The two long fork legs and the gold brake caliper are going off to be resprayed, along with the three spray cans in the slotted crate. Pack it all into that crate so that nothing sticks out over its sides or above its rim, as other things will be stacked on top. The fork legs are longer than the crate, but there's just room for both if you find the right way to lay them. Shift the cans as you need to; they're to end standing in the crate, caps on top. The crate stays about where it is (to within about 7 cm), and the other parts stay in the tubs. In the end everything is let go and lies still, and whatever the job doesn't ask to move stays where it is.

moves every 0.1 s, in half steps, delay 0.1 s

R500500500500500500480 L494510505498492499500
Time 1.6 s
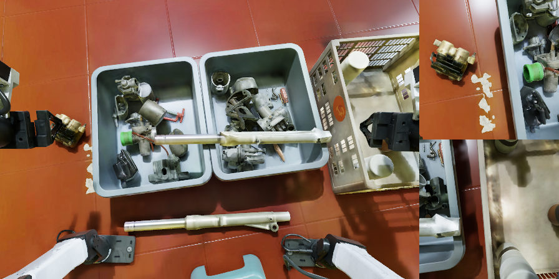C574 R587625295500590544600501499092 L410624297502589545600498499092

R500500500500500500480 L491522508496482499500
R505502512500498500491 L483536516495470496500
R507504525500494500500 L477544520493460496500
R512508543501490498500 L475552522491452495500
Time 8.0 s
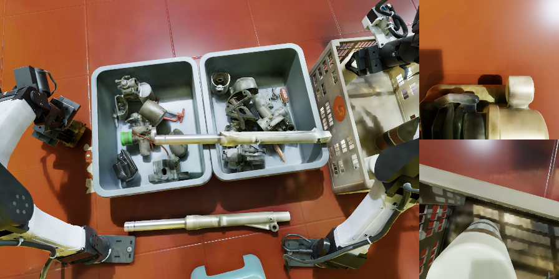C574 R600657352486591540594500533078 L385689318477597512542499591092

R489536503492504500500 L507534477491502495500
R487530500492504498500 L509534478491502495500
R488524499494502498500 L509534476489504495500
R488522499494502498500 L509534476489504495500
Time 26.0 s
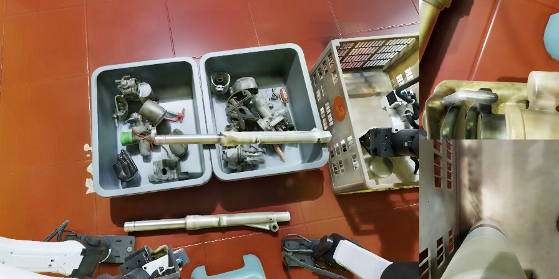C574 R601661298492594533600506508056 L467677220521597512550500413074

R517476513514502489490 L508536494
R518478516514502489490 L514530496
R518482516514502489490 L514530496501500496490
R518484516511502491490 L509524498
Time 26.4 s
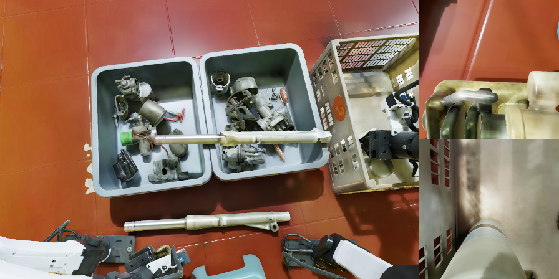C574 R601662297493594535600505507056 L466686219520597511548500412074

R518486516511502493490 L511516497
R518488516509502492490 L513512498502500494490
R518490516509502492490 L515508498502500494490
R518490516509502492490 L515508498
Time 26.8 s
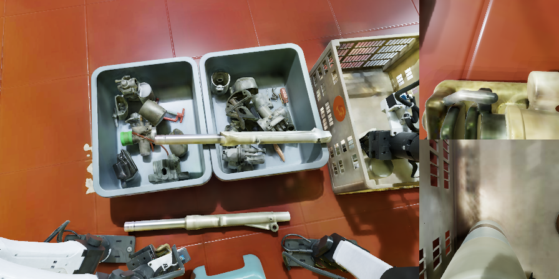C574 R601662297493593536600504507056 L465691219518598512548501412074

R518492516509502492490 L516508496
R516494515507502492490 L513512498
R517494513506502493490 L507512498
R517494513506502493490 L502512499
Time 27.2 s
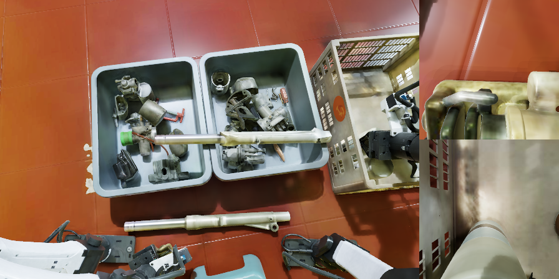C574 R601662298494593537600504507056 L466692219521597512548500412074

R517494513506502493490 L502512499
R517494513506502493490 L502512499
R516494515506502493490 L502512499
R516494515506502493490 L502512499
R516494515506502493490 L502512499
R517494513506502493490 L502512499
R517494513504502493490 L502512499
R517494513504502493514 L502512499502500501518
R516494515506502493514 L502512499502500501518
R517492513504502493509 L502512499502500501516
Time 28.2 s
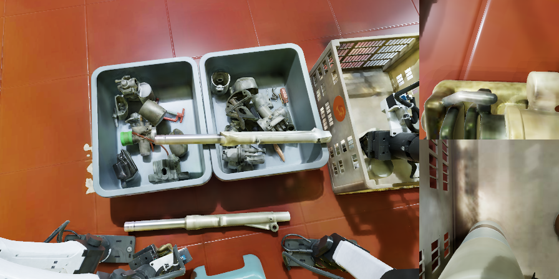C574 R601662298494593537600504507064 L467692219521597512548500412083

R517490513504502493500 L498508499
R519490514504502493500 L498508499
R519490514504502493500 L498508499
R519490514504502493500 L498508499
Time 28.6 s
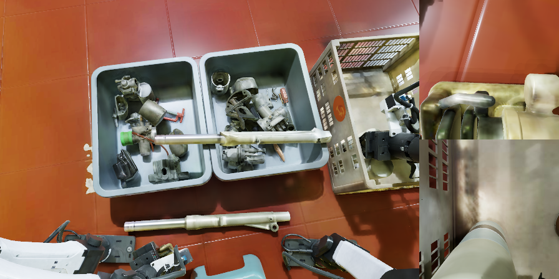C574 R601662298494593537600504507068 L467692219522597512548500412091

R517488513504502493500 L498508499
R519488514504502493500 L498482499
R517488513504502493500 L498454501
R517488513504502493500 L502424499
R517488513506502493500 L522400490497498491500
R517488513506502493500 L526406489495498488500
R517488513504502493500 L514414502497494489500
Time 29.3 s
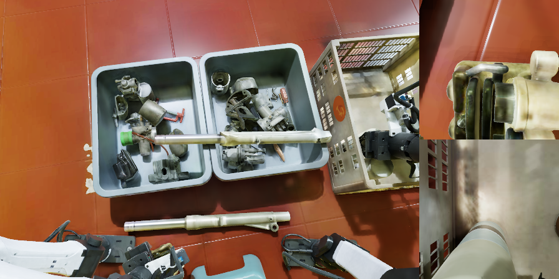C574 R601662298494593537600504507068 L464683220516598514548504412091

R516488511504502493500 L500414515499490489500
R516488511504502493500 L501418519498488487500
R516488511504502493500 L496426534500482485500
R516488511504502493500 L483436549504478487500
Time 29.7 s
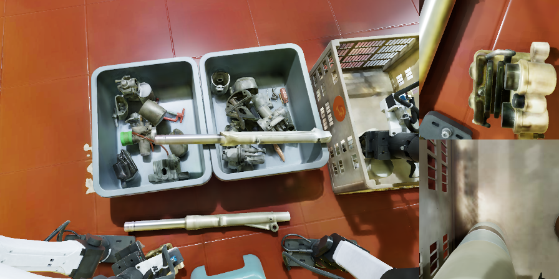C574 R601662298494592538600504507068 L462673222516598514551504414091

R516488511504502493500 L474438559506474485500
R516488511504502495500 L490450541505482485500
R513482504 L489452543506484485500
R513474500 L480450553507482490500
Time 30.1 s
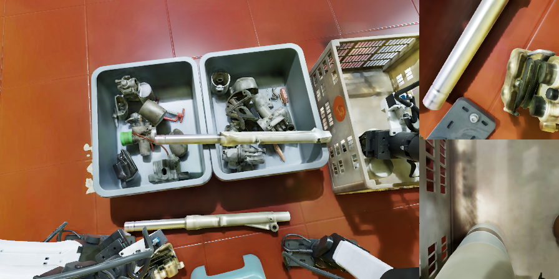C574 R602662298494592538600503507068 L456666230516597518562504421091

R513466498 L470442566510478488500
R511468499 L484452545508488488500
R509462497504500495500 L483452545509490490500
R507454492504500495500 L473450555511486493500
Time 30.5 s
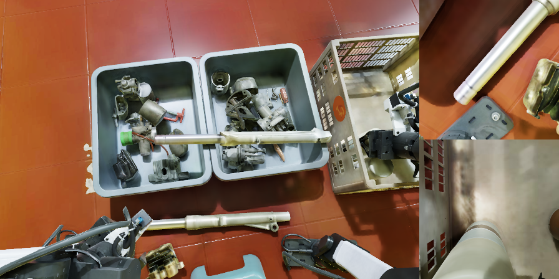C574 R602661298495593537600503507068 L451661238516596522571504430091

R509444490506500495500 L466442565511482491500
R510452495508500494500 L479454544509494490500
R511446497508498494500 L477454541508498494500
R512440493506498493500 L469452547508494494500
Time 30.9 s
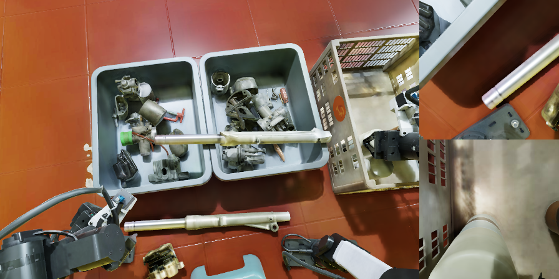C574 R603657296495593536600503506068 L445656248515595528581504441091

R516430494508498494500 L464444558508488494500
R513446498508498494500 L479456536507500496500
R520454504506496495500 L479456536508504494500
R525456505501496496500 L474454545508498494500
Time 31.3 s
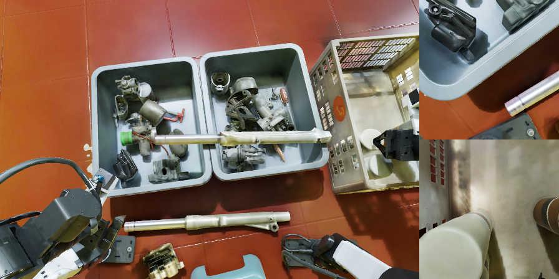C574 R605650295496593537600501506068 L439651256513594532587505452091

R535452510501496496500 L466444559510492495500
R524466509 L486456540508504494500
R527472508501494496500 L487458544508504494500
R533472508499494496500 L480452553511498493500
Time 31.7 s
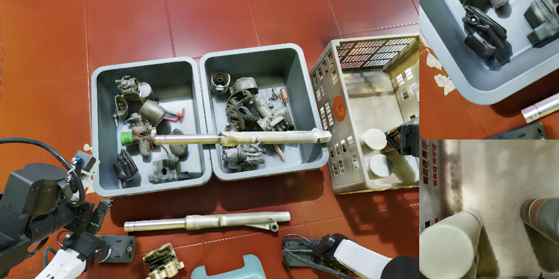C574 R610645295497593536600500507068 L432646263510593535592505461091

R543468511499494496500 L470442566512490493500
R529476507 L484454545510498495500
R531480507499496496500 L484454547512496495500
R536480506497496495500 L475450555512492493500
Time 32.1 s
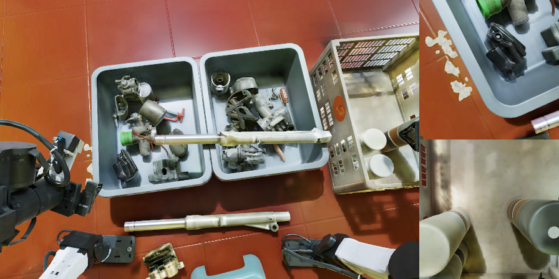C574 R616642297498594535600499508068 L427641271508593536595504469091

R549478510497496495500 L465440569516484494500
R536484504497496495500 L479454548512492495500
R536486504497494495500 L479454548512492495500
R538484505497494495500 L471448554514486494500
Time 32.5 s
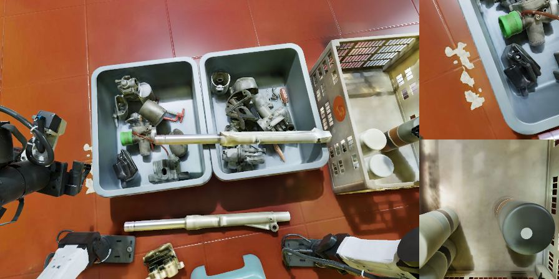C574 R622640298498594533600499509068 L421637280506592539598503478091

R548486508498494493500 L467446563514482494500
R534490504497496495500 L477456550512488495500
R529490502497496495500 L481458542512490495500
R526488504497496495500 L482458540512490495500
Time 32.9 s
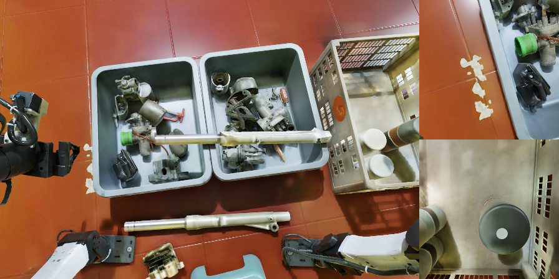C574 R628639299499595531599497511068 L416632288503590542599502487091

R527488502 L482460540511490497500
R523492500 L485464535509490497500
R519492499 L487466530509490497500
R515492500 L488468526509490497500
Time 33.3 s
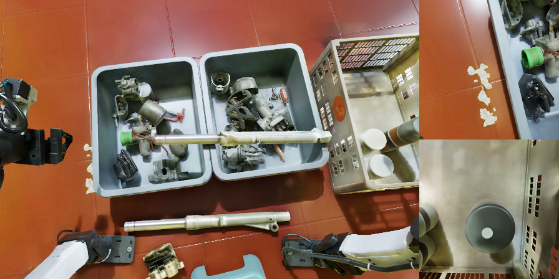C574 R632638300500595531599496512068 L413629293502590544600502492091

R513492500499498498500 L489470522509492497500
R513494500 L491472522509492497500
R513494500 L491472522509492497500
R513494500497498497500 L491470522509492497500
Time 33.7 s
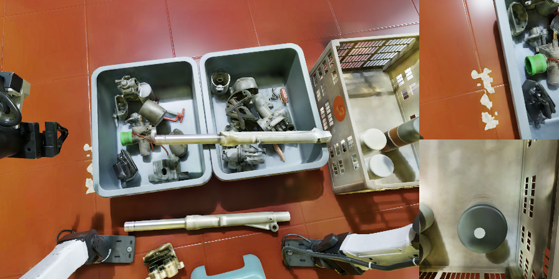C574 R634638300501595530599495512068 L411628294501589545600501495091

R509494498 L492474519509494497500
R506494500 L495476515509496498500
R504494499 L499478512509498498500
R502494499 L500478513509498498500
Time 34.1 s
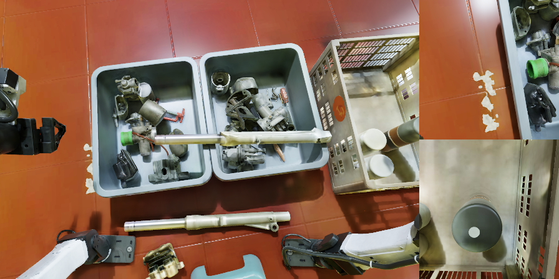C574 R635638300501596529599495513068 L410627295500589545600501497091

R502494499 L500478513509498498500
R501496498 L501478511507498498500
R501496498 L501478511507498498500
R501496498 L501478511507498498500
R501496498 L499480510507498498500
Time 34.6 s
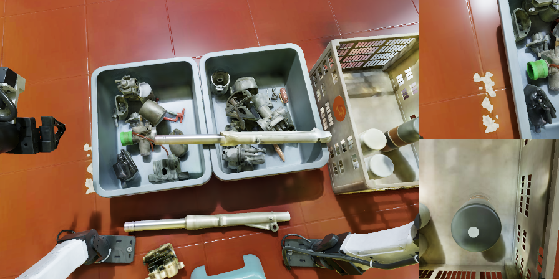C574 R635638300501596529599495513068 L410626296500589546600501497091

R501496498 L500480508507498498500
R501496498 L502480509507500498500
R501496498 L502480509507500498500
R501496498 L502482509507498498500
L502480509507498498500
L500480508507498498500
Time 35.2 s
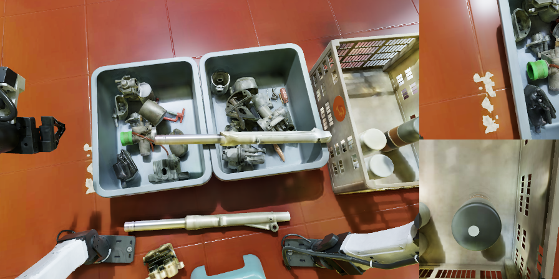C574 R635638300501596529599494513068 L410626296500589546600501497091

L500480508507500498500
L502480509507500498500
L502480509507500498500
L502480509507500498500
L502482509507500498500
L502480509507500498500
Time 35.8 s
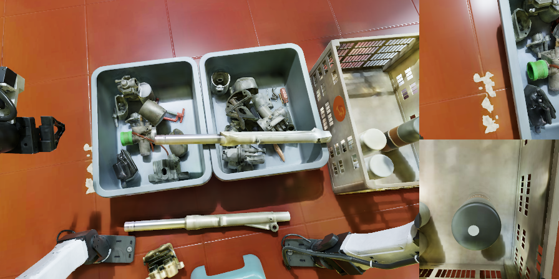C574 R635638300502596529599494513068 L410626296500589546600501498091

L500484506
L500486506
L500488506
L500488506
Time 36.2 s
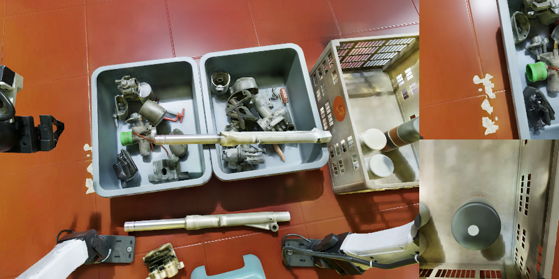C574 R635638300502596529599494513068 L410625296501588547600501498091

R496520505497500503521 L500488506
R493542508494500505521 L500488506
R488570513491498508510 L501492504
R481588513488498511500 L501494502
